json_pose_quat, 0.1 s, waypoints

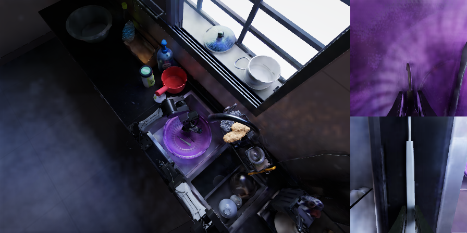R 3 -20 14, -1 20 -98, 100 6 0, 14. L 329 151 -175, 13 -34 -93, -94 -34 0, 20. Camera 18 -33 1101, 21 26 -94, 77 -64 0
{"right": {"position": [0.003, -0.020, 0.014], "rotation": [0.074, -0.684, -0.723, -0.068], "gripper": 0.014}, "left": {"position": [0.329, 0.151, -0.175], "rotation": [0.104, 0.806, -0.564, 0.150], "gripper": 0.020}}

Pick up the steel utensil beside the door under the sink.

{"right": {"position": [0.004, -0.027, 0.024], "rotation": [0.056, -0.688, -0.721, -0.059], "gripper": 0.007}, "left": {"position": [0.325, 0.154, -0.160], "rotation": [0.101, 0.812, -0.559, 0.136], "gripper": 0.015}}
